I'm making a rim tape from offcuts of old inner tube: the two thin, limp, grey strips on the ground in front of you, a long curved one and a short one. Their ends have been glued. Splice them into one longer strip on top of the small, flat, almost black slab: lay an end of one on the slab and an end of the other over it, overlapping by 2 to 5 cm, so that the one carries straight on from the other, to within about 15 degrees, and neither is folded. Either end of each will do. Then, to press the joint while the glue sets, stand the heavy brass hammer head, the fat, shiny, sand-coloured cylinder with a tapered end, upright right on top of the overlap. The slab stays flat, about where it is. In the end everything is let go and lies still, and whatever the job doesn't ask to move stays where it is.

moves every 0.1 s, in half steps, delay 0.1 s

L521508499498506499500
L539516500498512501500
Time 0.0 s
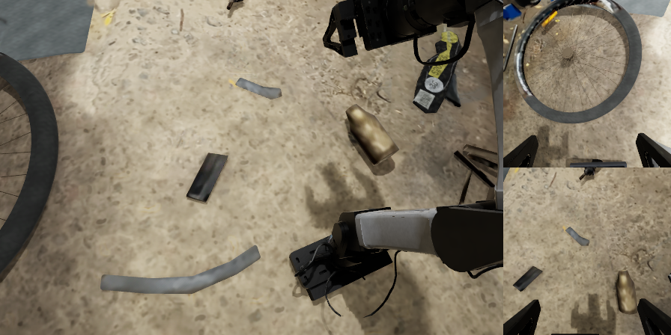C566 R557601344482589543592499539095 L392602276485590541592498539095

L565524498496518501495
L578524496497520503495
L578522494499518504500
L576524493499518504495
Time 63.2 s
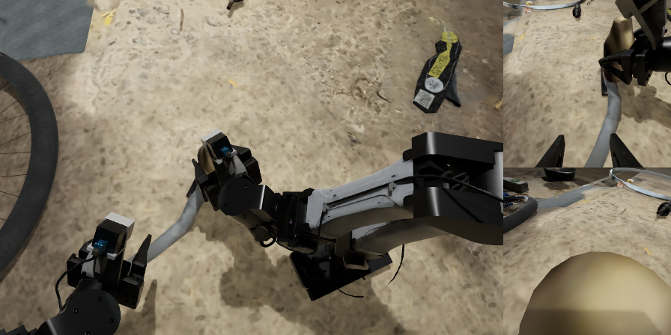C566 R507659319453539579583489555062 L480648279530545584594500466045

R479456503504500526490
R481460503504500524490
R484466504503502519490
R487470503502502515490
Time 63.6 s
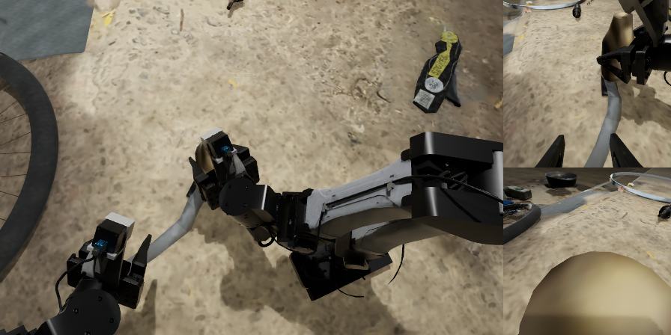C566 R506657319451536579583492555062 L480648279530545584594500466045

R491478502501502511490
R493484502502502509490
R495484503502502507490
R495486503500502506490
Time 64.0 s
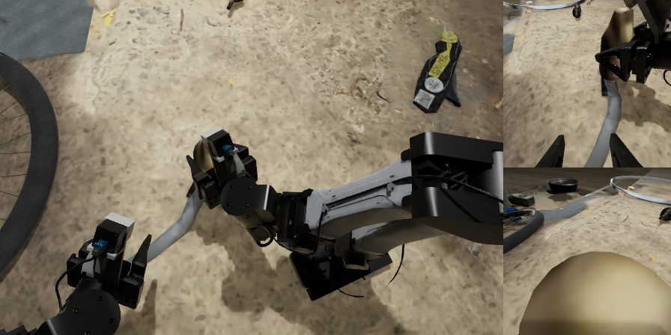C566 R505655319450534580584496555062 L480648279530545584594500466045

R497492503
R499494504
R499498502
hold
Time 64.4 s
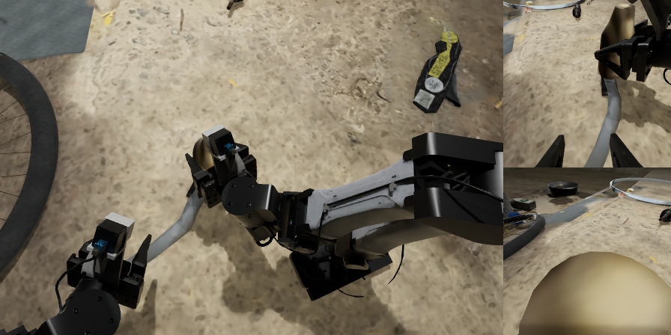C566 R504654319449533580584497554062 L480648279530545584594500466045

hold
hold
hold
hold
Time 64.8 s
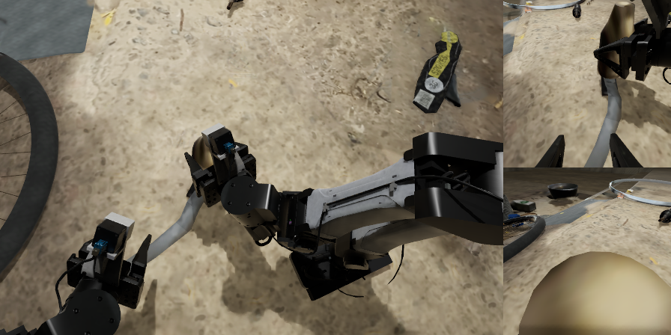C566 R504653319449532580584498554062 L480648279530545584594500466045

hold
hold
hold
hold
hold
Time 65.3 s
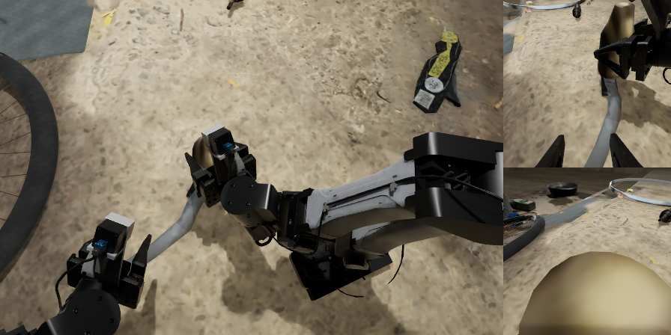C566 R504654319449532580584498554062 L480648279530545584594500466045

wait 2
R502506501
R504512501
R504518501498500501490
R506524502
R506530500
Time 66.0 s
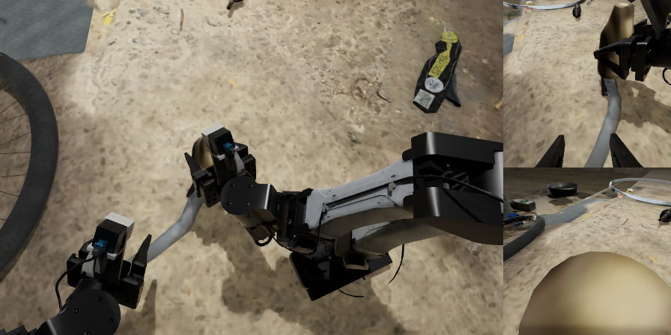C566 R504654319449532580584498554062 L480648279530545584594500466045

R509532498496498501490
R511528499
R511526497
R509526496
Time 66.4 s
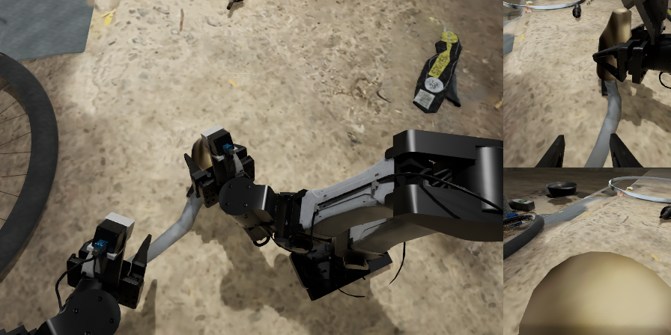C566 R504656320450532580585499553062 L480648279530545584594500466045

R510528494
R510530494
R510530494
R510526494
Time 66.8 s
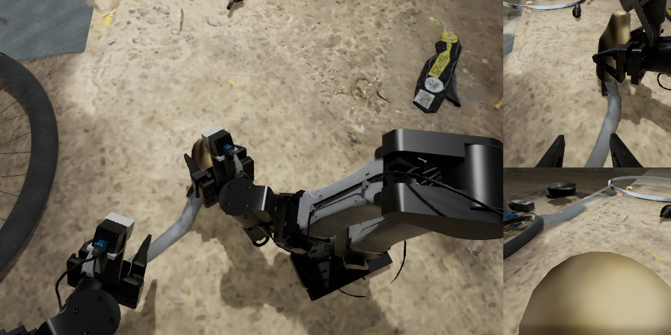C566 R504657320450532580585500553062 L480648279530545584594500466045

R510524494
R512522495497496497490
R512524493497496495490
R514528493498496493490
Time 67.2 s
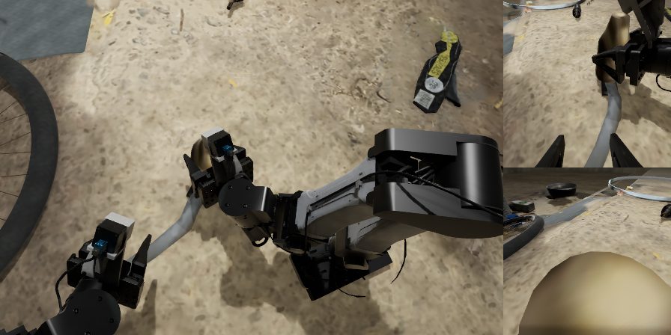C566 R503657320450532580585500553062 L480648279530545584594500466045

R514528493496496493490
R516528494496496493490
R516526494496496493490
R514526493498496493490
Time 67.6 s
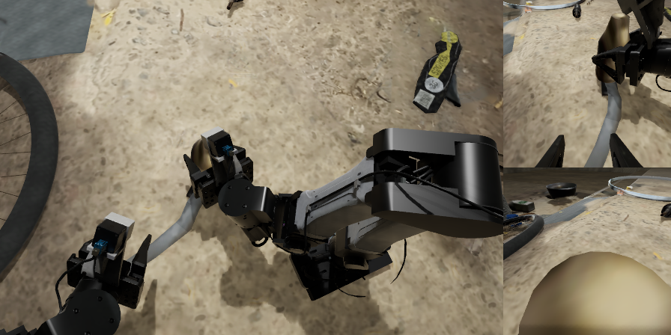C566 R503657320450532580585500553062 L480648279530545584594500466045

R514526493498496493490
R516526494498496493490
R512524495498496493490
R507518496498496493490
R505518495498496493490
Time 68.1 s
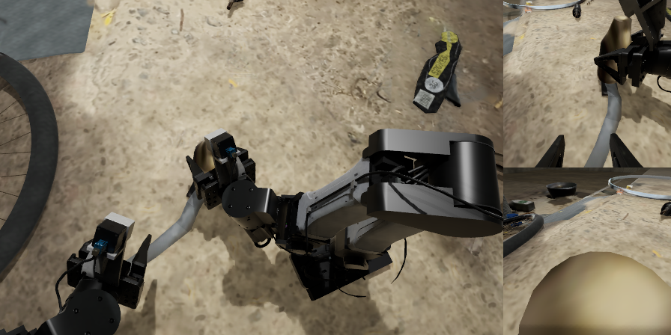C566 R505658319449532580585501553062 L480648279530545584594500466045

R505518497498496491490
R505516495498496491490
R505516497498498491490
R505516497498498491490
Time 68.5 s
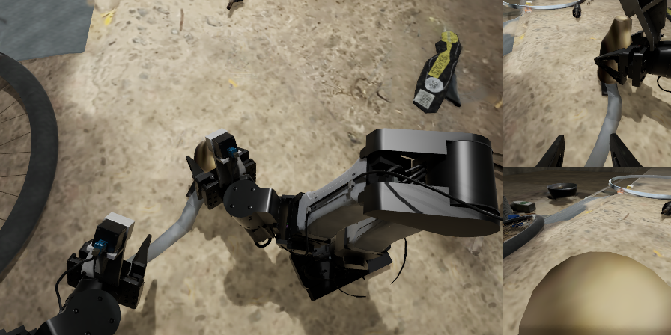C566 R505659319449531580584501554062 L480648279530545584594500466045

R505516497498498491490
R503514497498498491490
R505514497498498491490
R505514497498498491490
R505514497498498491490
R505514497498498493490
R505514497498498493490
R505512497498500493490
R505512497498500493490
R505512497498500493490
R505512497498500493490
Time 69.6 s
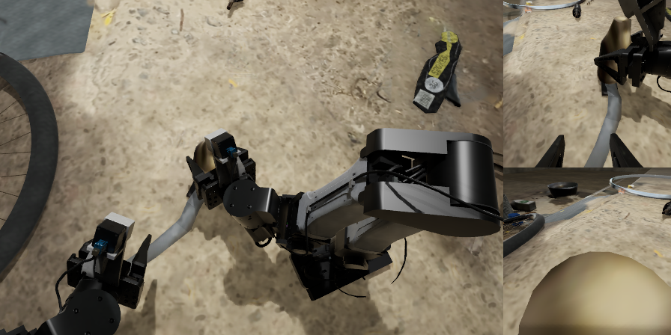C566 R505659319449532580584501554062 L480648279530545584594500466045

R505512497
R507510498
R506510500
R506510500
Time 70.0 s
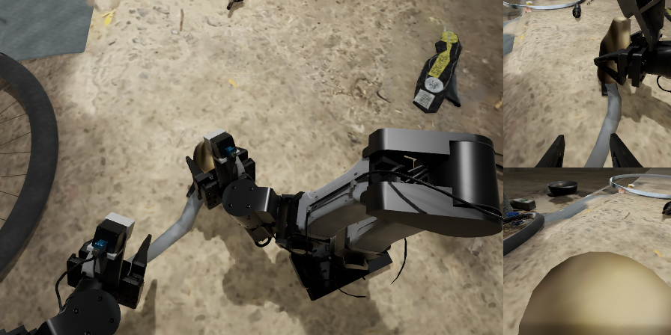C566 R505659319449533579584500554062 L480648279530545584594500466045

R506510500
R504508499
R504508499
R504506499
R504506499
R504506499
R504506499
R504506499
R504506501
R504506501
R504506501
R504506499
R504506499
R502498501500500500490
R502490501
R500482500501500502490
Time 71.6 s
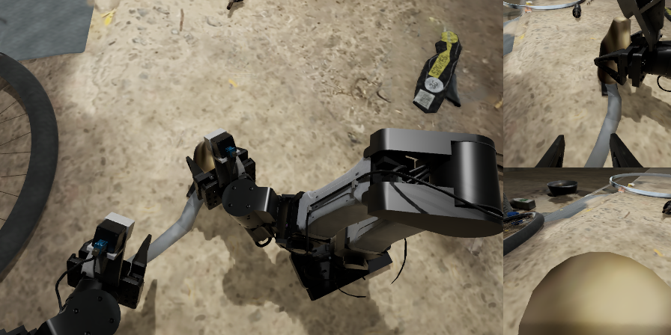C566 R505659319449533579584501554062 L480648279530545584594500466045

R500476500
R498470499
R498464501
R498464501505502505490
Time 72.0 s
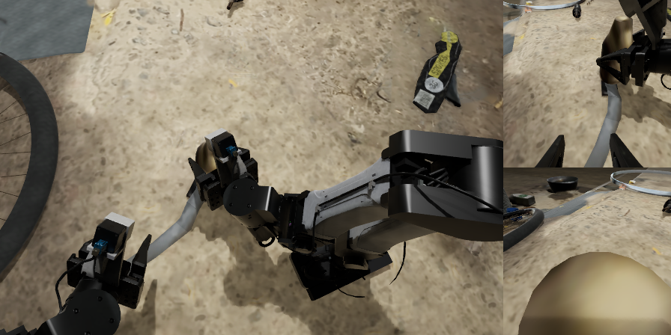C566 R506659319449536578584499555062 L480648279530545584594500466045

R496462501504502509490
R491460502505502512490
R489460503507502514490
R484460504506502516490
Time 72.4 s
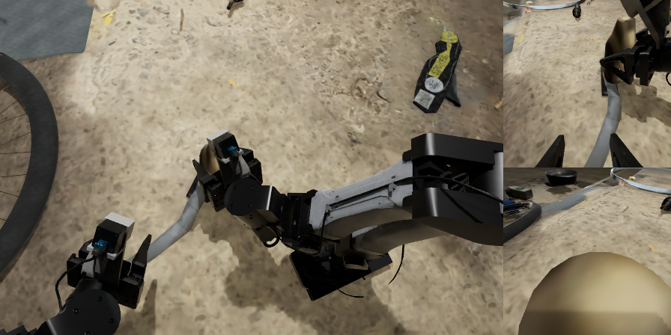C566 R508659318451539578583496555062 L480648279530545584594500466045

R484458506506502516490
R484458506508502517490
R482458506508502519490
R482458506508502519490
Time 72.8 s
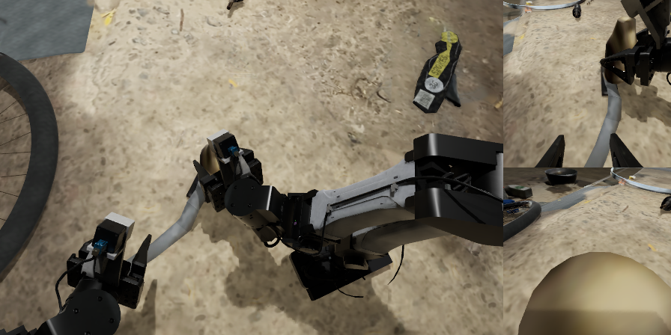C566 R508659318451539578583496555062 L480648279530545584594500466045

R482460506508502519490
R484460506506502518490
R484460506506502518490
R484462506506504518490
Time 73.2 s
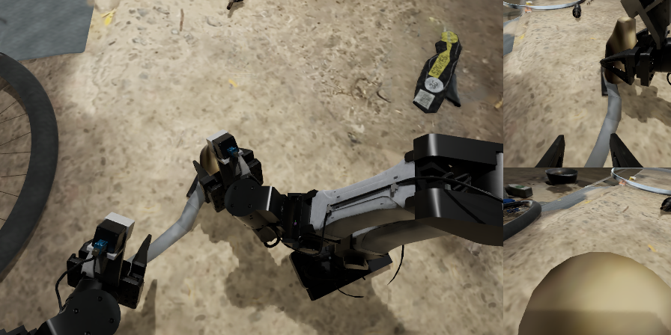C566 R508659318451539578583495555062 L480648279530545584594500466045

R484462506506504518490
R484464506504504518490
R486464507503504519490
R486464507503504519490
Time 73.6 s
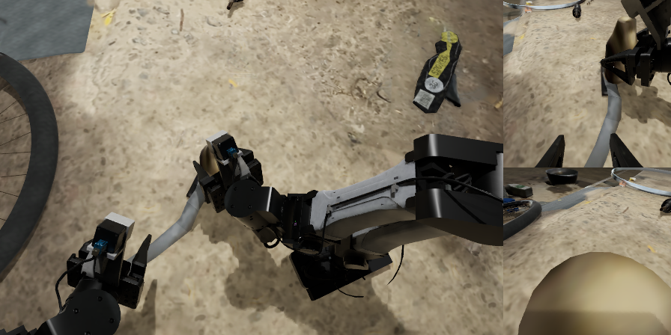C566 R508659318451539578583494555062 L480648279530545584594500466045

R486466507504504518490
R486468507504502518490
R486474505502502515490
R487480503501500511490
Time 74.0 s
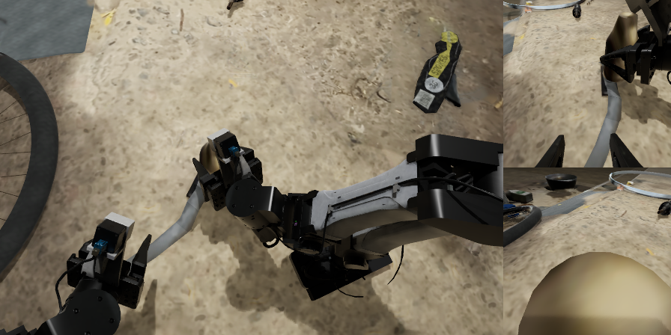C566 R507657318450536579584496554062 L480648279530545584594500466045

R491488502500500506490
R494494500
R496498499
hold
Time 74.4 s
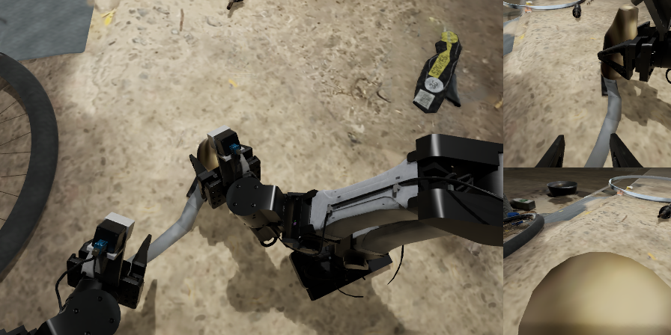C566 R506655319449533580584499554062 L480648279530545584594500466045

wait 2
R500510500
R500516500
R500522500
R502530501
R504530499
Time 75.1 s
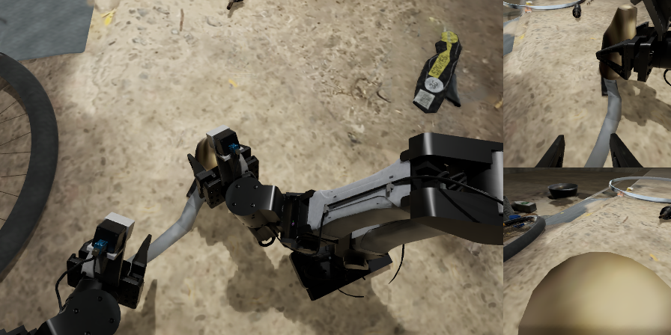C566 R505655319449532580584500554062 L480648279530545584594500466045

R507526498
R507524498
R509526498
R511530497498500493490
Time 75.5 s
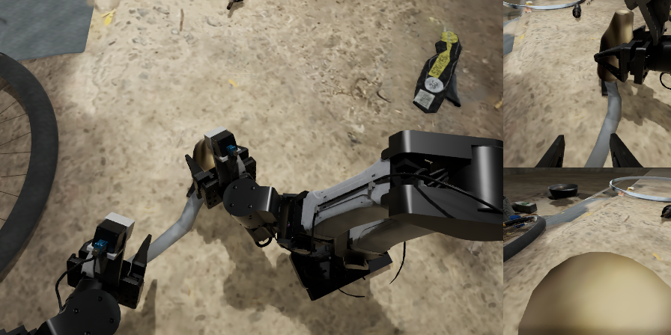C566 R504656319448531580584501554062 L480648279530545584594500466045

R513530497498500493490
R515526498498500493490
R515524498498500493490
R515526498498500493490
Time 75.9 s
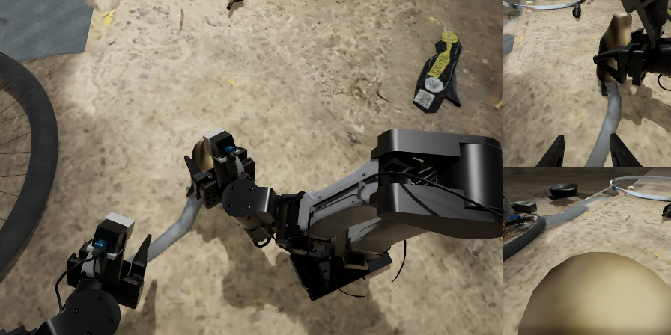C566 R504657319448531580584501554062 L480648279530545584594500466045

R518528496498500491490
R518530496498500491490
R519528497497500489490
R519524497498500491490
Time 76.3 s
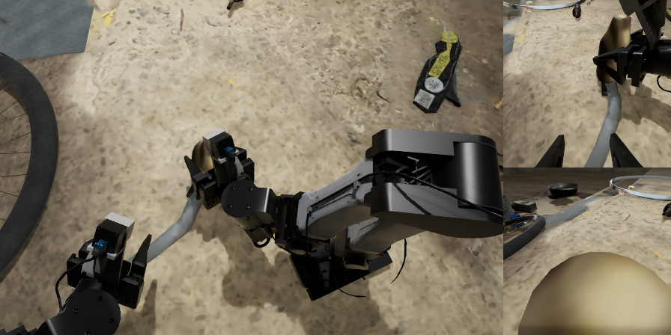C566 R504658319449532580584501554062 L480648279530545584594500466045

R518522496498500491490
R518522496498500491490
R518522496498500491490
R515520498498500491490
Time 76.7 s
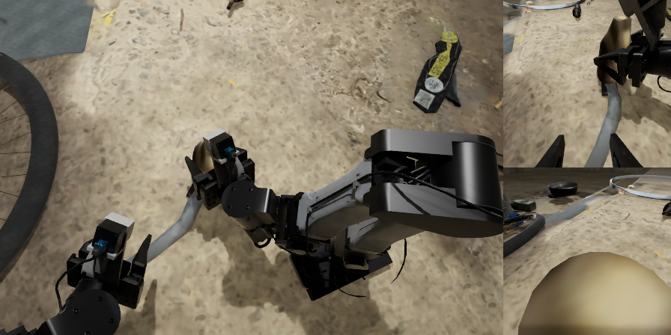C566 R504658319449532580584501554062 L480648279530545584594500466045

R513518497498500491490
R511518499498498491490
R511518499498498491490
R509516498498498491490
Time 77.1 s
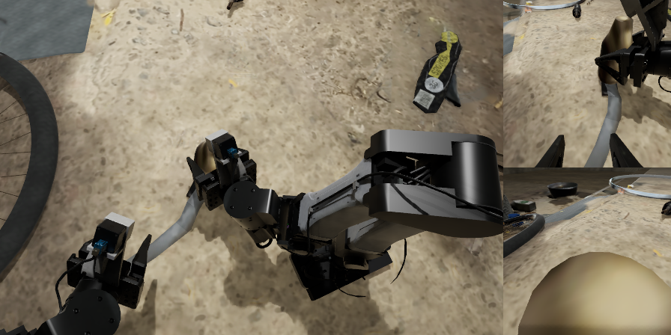C566 R505658319449532580584501554062 L480648279530545584594500466045

R507516498498498491490
R505516497498498491490
R505516497498498491490
R505516497498498491490
R505514497498498491490
R505514497498498493490
R505514497498498493490
R503514497498498493490
R503512497498498493490
R503512497498498493490
R503512497500498494490
R503512497500498494490
R505512497500498494490
R504510499500500494490
R504510499
R504510499
R504510499
R504510499
R504510499
R504510499
R504508499
R504508499
R504508499
R504506501
R504506501
R502506501
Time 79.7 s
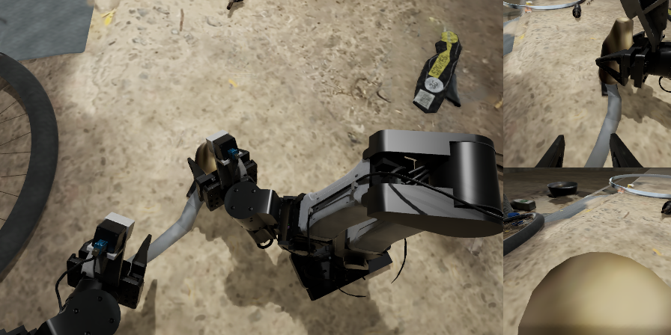C566 R505659319449532580584501554062 L480648279530545584594500466045

R502506501
R502504501
R504504501
R504504501
R502504501
R502504499499500498533
R502504499499500498533
R502502501498500499528
R494488500500498508500
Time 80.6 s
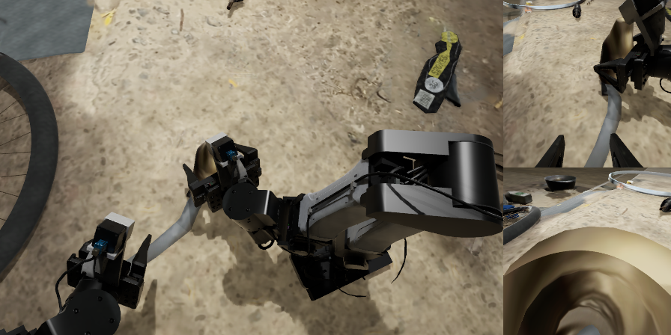C566 R507661319451535580584497554093 L480648279530545584594500466045

R492490498500498508500
R490490497500498508500
R492492498498498506500
R494492498498498506500
R494492498498498506500
R494492498500498506500
R494492498500500506500
R496492499
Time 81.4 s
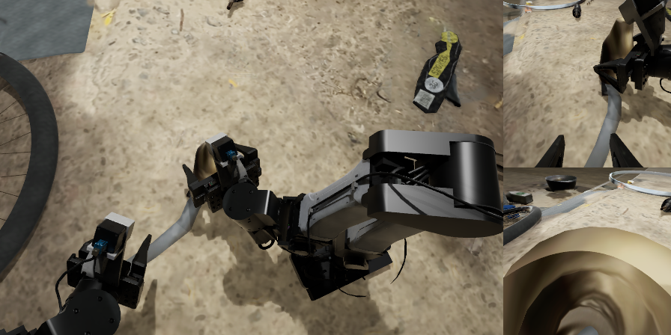C566 R506661319450535579584497554093 L480648279530545584594500466045

R496492501
R497492503
R497494503
R498494501
R496494501
R498494501
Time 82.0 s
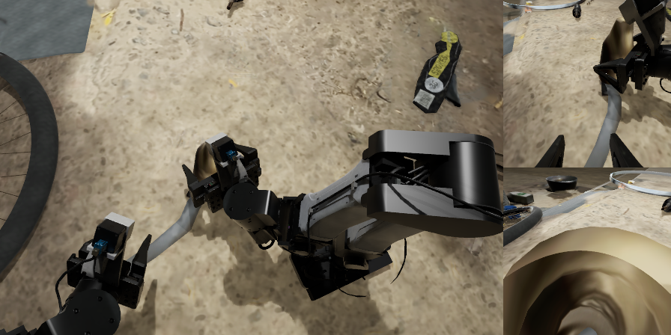C566 R506661318450535579584497554093 L480648279530545584594500466045

R498494501
R498494501
R499496502
R499496502
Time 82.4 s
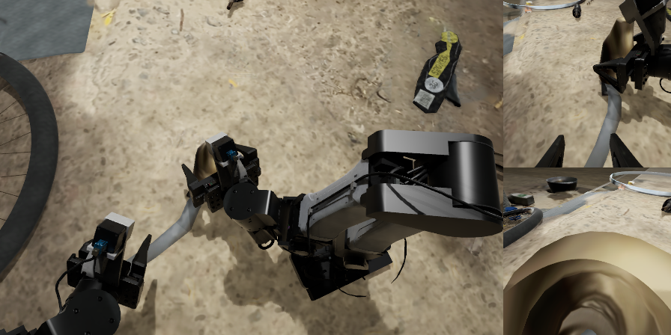C566 R506661319449534579584498554093 L480648279530545584594500466045

hold
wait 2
R504492499
R507488498
R510482494
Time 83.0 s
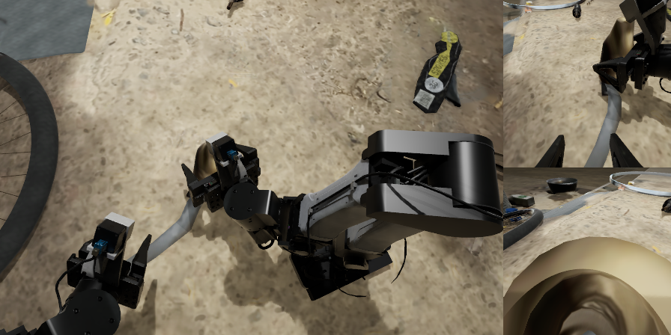C566 R506660319449534579584499554093 L480648279530545584594500466045

R512482493
R515486490
R518492486500500492500
R521492483500500492500
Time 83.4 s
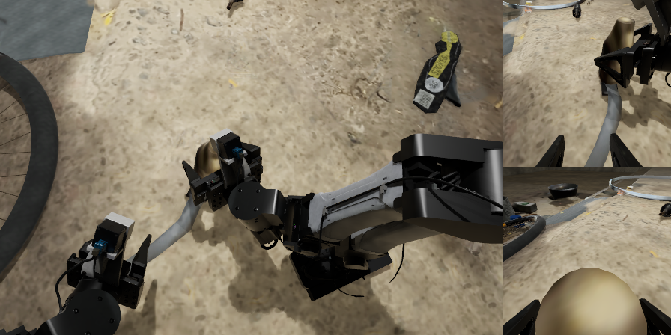C566 R506655318448532579584502554093 L480648279530545584594500466045

R524490481500500492500
R526490480499502489500
R528490480499502489500
R528490480499502487500
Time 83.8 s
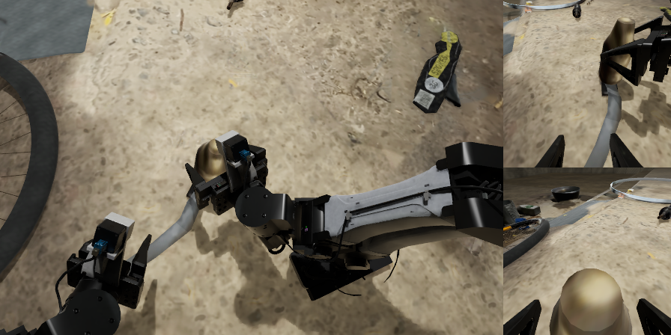C566 R508651315447531579583503555093 L480648279530545584594500466045

R525488482501504488500
R522482485501504488500
R522476487501504490500
R525464490499504489500
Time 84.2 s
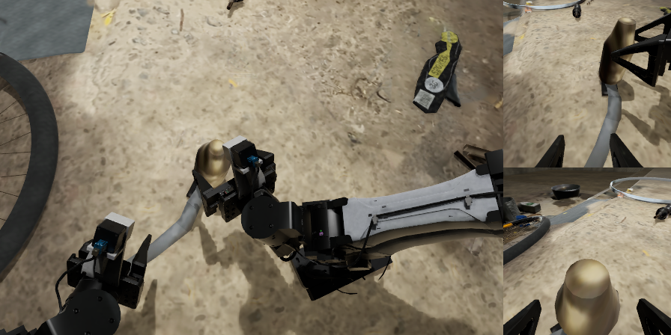C566 R511649311447532578583502555093 L480648279530545584594500466045

R528456489497502489500
R536444489493502486500
R544440489492502481500
R551438488492502477500
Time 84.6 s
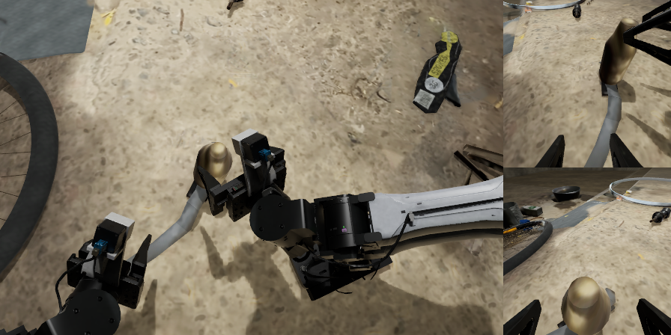C566 R513639309447534578583505555093 L480648279530545584594500466045

R554442489493502473500
R554452491493502473500
R553458493494502476500
R544482497497502479500
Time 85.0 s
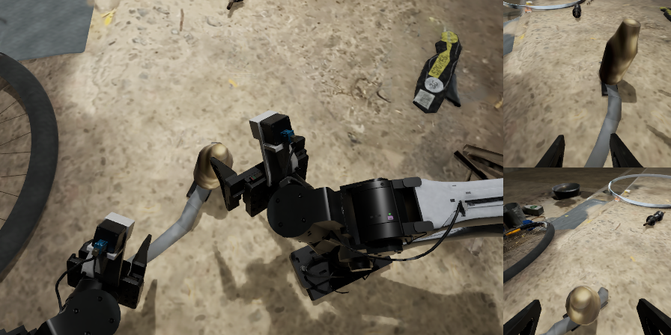C566 R518626307448539576583505555093 L480648279530545584594500466045

R533496498498502483500
R523504500502502486500
R516498500502500492500
R511492499
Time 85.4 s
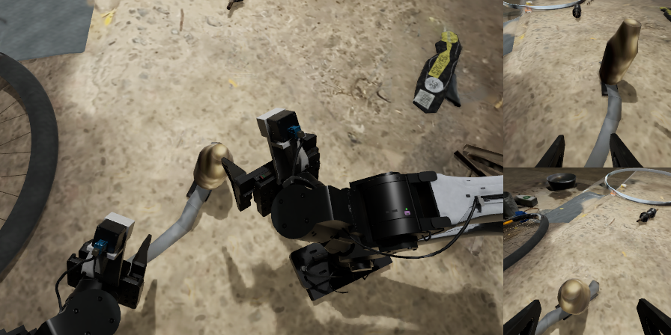C566 R521626307451544575584500554093 L480648279530545584594500466045

R508490500
R506488502
R504490501
R504494501
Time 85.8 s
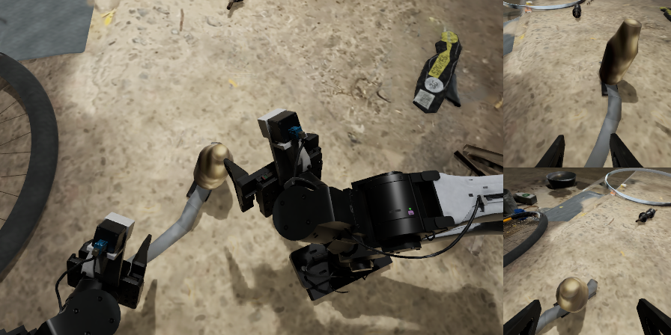C566 R522625307451544575584499555093 L480648279530545584594500466045

hold
hold
hold
hold
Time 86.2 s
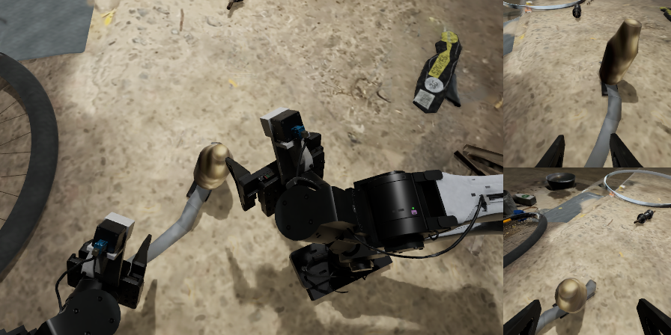C566 R523624307452544576584499554093 L480648279530545584594500466045

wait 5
R488518499
R478534498503500503500
R468552498505500503500
R464564497508500502500
R461558498509500506500
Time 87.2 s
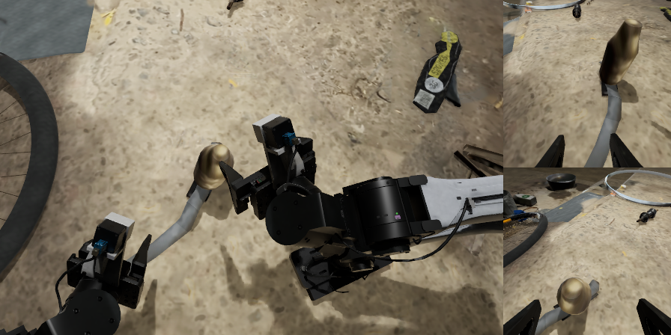C566 R521628307451543576584499554093 L480648279530545584594500466045

R459552500510500511500
R464542503510500511500
R467534506508500510500
R473524509507500512500
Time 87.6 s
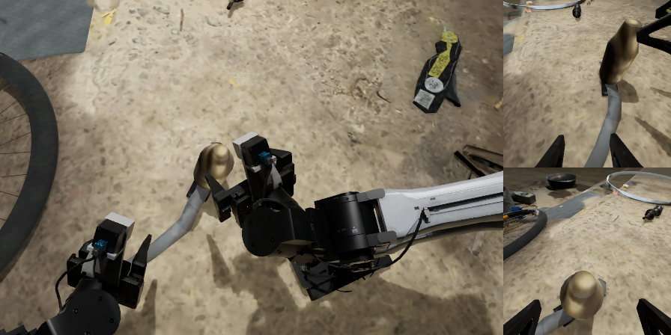C566 R515639306452540578584496554093 L480648279530545584594500466045

R480522513506500510500
R483522516506500510500
R485524519505500505500
R485528517505498505500
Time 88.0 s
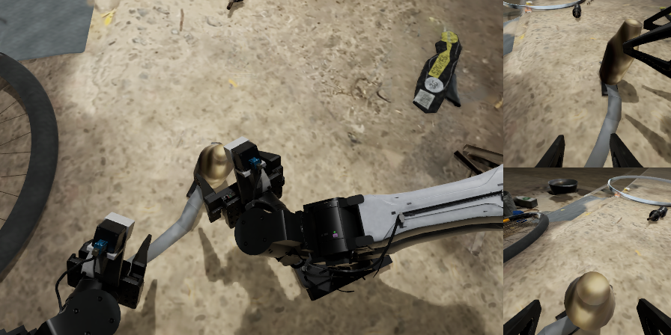C566 R512643308451536579584497554093 L480648279530545584594500466045

R485528517503498505500
R484528514503496505500
R482528514503494505500
R482526514501494504500
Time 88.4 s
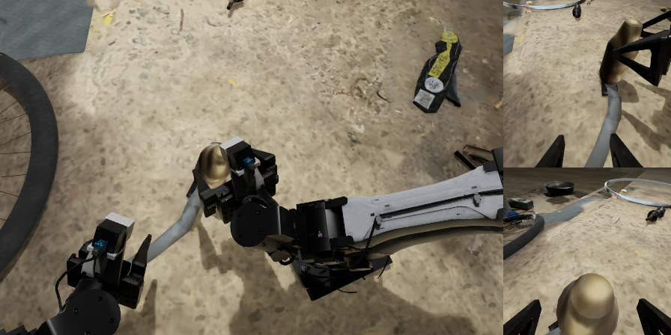C566 R511647311452534581585496552093 L480648279530545584594500466045

R482524512500494506500
R483518510500492506500
R487518509501492504500
R490516508499494504500
